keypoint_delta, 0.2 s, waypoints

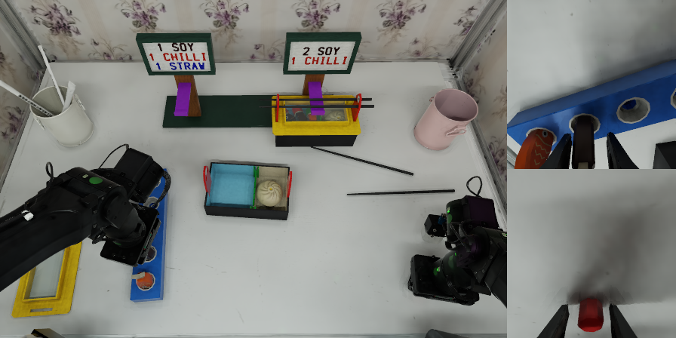R 324 696 132, 0 100 1, 99 0 -15, 36. L -213 661 199, 2 100 2, 26 -2 96, 33. Camera 717, 0 87 49, 100 0 0

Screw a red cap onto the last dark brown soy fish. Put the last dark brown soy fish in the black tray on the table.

R500503499504499498495499498 L500506496499501500496499492
